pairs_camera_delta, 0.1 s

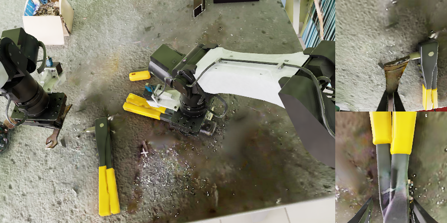R 55 28 779, 1 43 90, 42 -82 39, 53. L -253 30 739, 13 49 86, 98 3 -17, 9. Camera 718, -14 -46 -88

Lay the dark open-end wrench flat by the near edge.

R: position x=-6 y=-12 z=-4 rotation rx=+2.0 ry=-0.4 rz=+0.6 grip=+1 | L: position x=-2 y=-5 z=-13 rotation rx=+1.5 ry=-0.2 rz=-0.1 grip=-9
